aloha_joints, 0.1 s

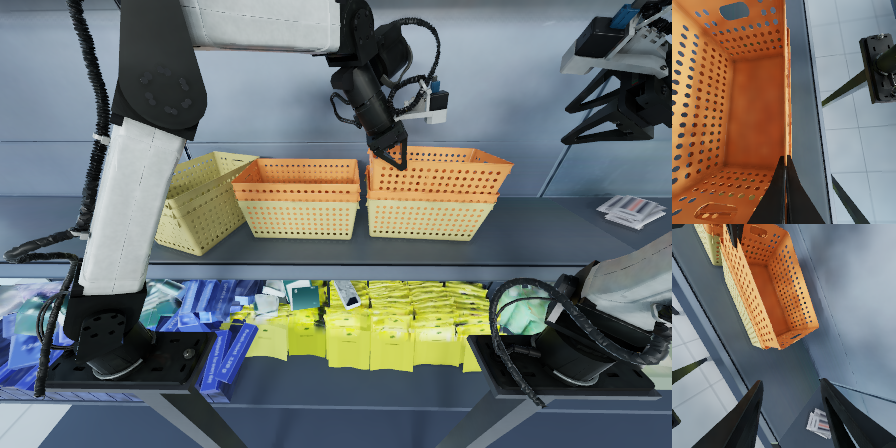R joints -44 60 75 -80 -42 -107, 216 -358 288, 69 27 -67, 72 -38 58, 60. L joints -50 123 123 -62 20 40, 288 -124 197, 3 -56 -83, -99 7 -8, 1. Camera -156 2 351, 83 2 -56, 1 -100 -1
[-0.878, 2.140, 2.154, -1.088, 0.342, 0.700, 0.01, -0.760, 1.040, 1.306, -1.402, -0.741, -1.869, 0.63]

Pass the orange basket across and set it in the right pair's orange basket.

[-0.889, 2.028, 1.937, -0.871, 0.300, 0.713, 0.00, -0.760, 1.040, 1.306, -1.402, -0.741, -1.869, 0.64]
